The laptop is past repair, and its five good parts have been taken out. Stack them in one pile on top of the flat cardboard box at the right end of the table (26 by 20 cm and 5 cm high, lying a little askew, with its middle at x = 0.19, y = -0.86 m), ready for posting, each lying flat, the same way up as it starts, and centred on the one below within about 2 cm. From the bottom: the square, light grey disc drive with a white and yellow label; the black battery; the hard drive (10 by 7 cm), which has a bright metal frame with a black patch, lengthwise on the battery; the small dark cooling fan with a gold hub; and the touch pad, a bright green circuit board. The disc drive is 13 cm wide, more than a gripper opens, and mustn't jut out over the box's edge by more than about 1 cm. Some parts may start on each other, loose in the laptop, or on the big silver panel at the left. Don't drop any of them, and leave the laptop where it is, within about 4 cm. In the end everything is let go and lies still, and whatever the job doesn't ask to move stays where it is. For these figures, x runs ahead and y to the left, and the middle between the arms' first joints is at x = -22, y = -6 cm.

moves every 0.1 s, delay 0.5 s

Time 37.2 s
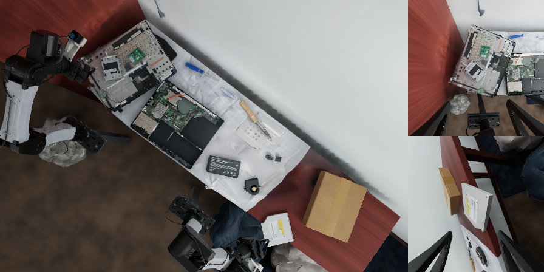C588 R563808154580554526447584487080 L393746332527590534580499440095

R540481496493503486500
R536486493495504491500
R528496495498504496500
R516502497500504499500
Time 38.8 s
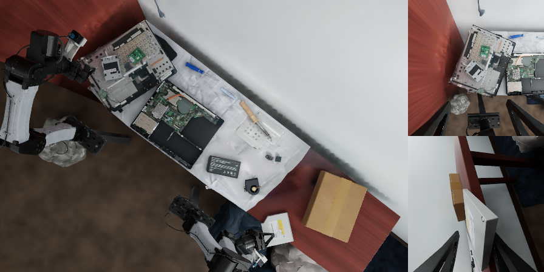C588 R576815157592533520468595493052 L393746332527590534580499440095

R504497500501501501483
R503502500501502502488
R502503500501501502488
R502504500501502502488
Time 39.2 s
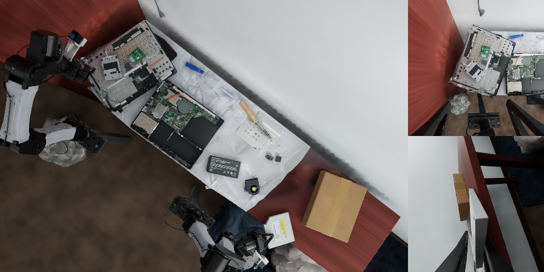C588 R576811157592533520468594493021 L393746332527590534580499440095

R502504500
R502503500
R502503500
R502503500
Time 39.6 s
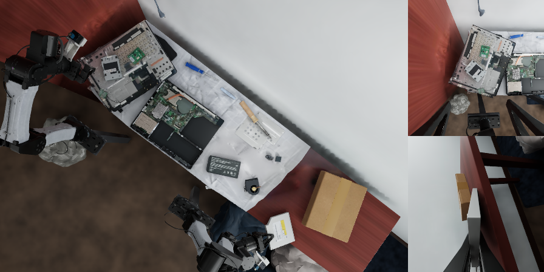C588 R576809157593532520469595493012 L393746332527590534580499440095

R502503500
R502504500
R502503500
R501503500
R501503500
R501503500
R501503500
R501503500
R501503500
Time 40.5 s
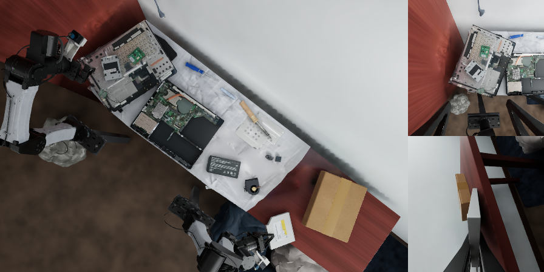C588 R577809157593532520469595493012 L393746332527590534580499440095

R500503500
R500503499
R499503499
R499503499
R499503500
R499503500
R499503500
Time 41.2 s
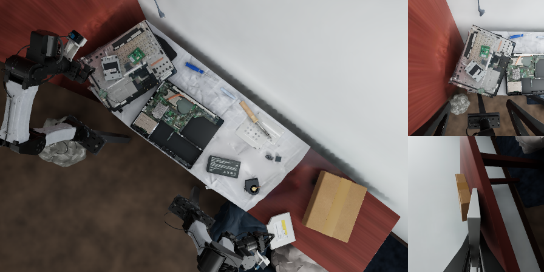C588 R577809157593532519468595494012 L393746332527590534580499440095

R499503500
R499503499
R499503499
R499503500
R499503500
R499493500
R498483500
R497467501
R498454501
R503444503
R509442504499500498490
R525458510500506499490
R538474515500511500490
R549488517500516500490
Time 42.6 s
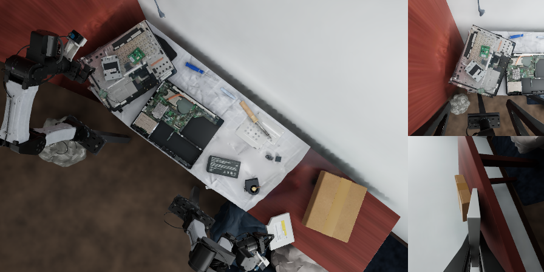C588 R576805157592536518464593496012 L393746332527590534580499440095

R555490510499521498490
R560485503498525494490
R564477500497527491490
R565475499497528489490
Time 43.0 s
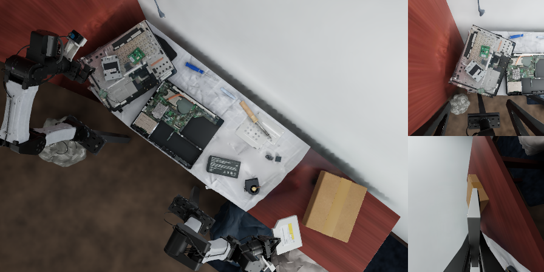C588 R580789160592535517465594495012 L393746332527590534580499440095

R563476500498527489490
R562476501498527490490
R560477502499527490490
R555481502499525491490
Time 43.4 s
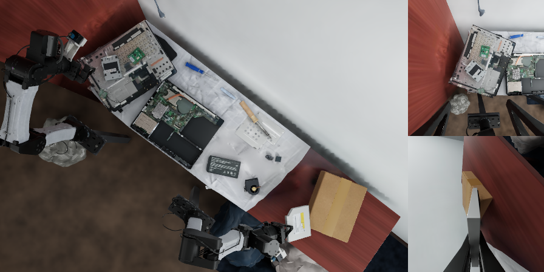C588 R595793171590543506457590499013 L393746332527590534580499440095

R549487500499523492490
R533497493499517494490
R520504488499512494490
R509501487499508494490
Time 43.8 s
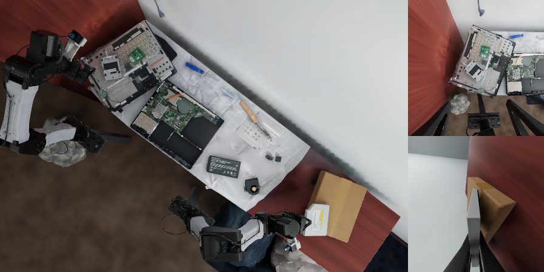C588 R614792176590541486459591505012 L393746332527590534580499440095

R507494489500506494490
R506493490499504495490
R506493491499504495490
R506493492499503495490
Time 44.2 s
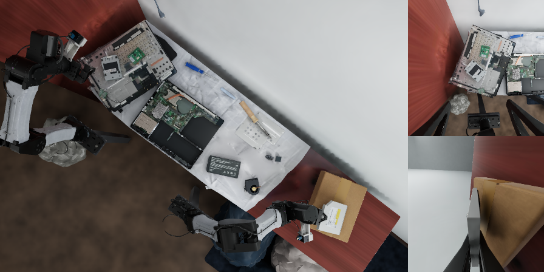C588 R628793180587539471462592510012 L393746332527590534580499440095

R506493492499503495490
R506493492499503495490
R506493493499503495490
R506493493499503495490
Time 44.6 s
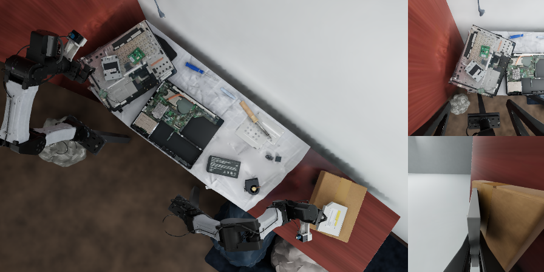C588 R628794179587538468464592512012 L393746332527590534580499440095

R506493492499503495490
R506493492499503495490
R506493493499503495490
R506493493499503495490
R506493493499502495490
R507492493499502495490
R506493493499502495490
R506493493499502495490
R506492493499502495490
R506493494499502495490
R506493494499502495490
R506493494499502495490
R506493493499502495490
R506493493499502495490
R506492495499502496490
R506492496499502496490
R506492496499502496490
R507497495499502496506
R508502495499501496500
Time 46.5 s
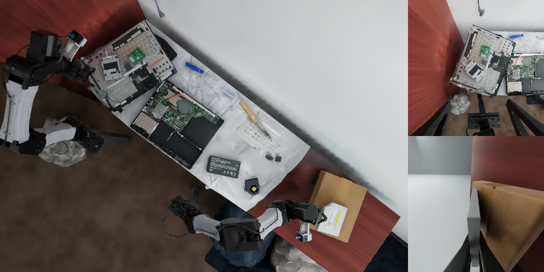C588 R628794178587538467464593512012 L393746332527590534580499440095

R510506495499501496508
R510510496499501497500
R508510497500501501514
R505510496501501505506
R503509496502500507509
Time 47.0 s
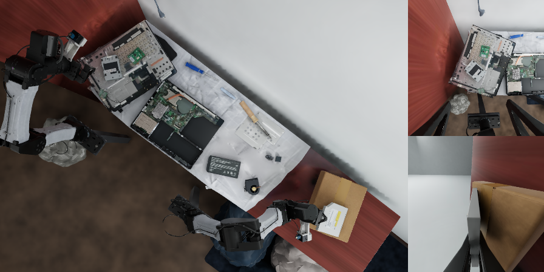C588 R629794178587537467465593512012 L393746332527590534580499440095

R504504496503500507500
R504504496503500508512
R503504496504500509508
R503505497504500509513
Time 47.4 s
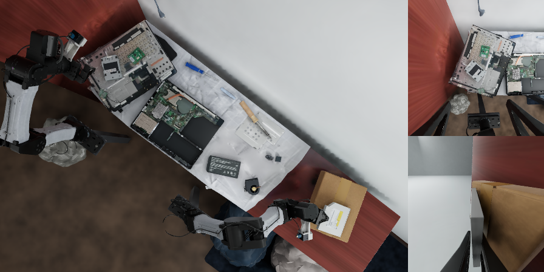C588 R630796178587536466466593513020 L393746332527590534580499440095

R502506497504500510509
R501507497504500510512
R500508496505500510508
R493509499504500509507
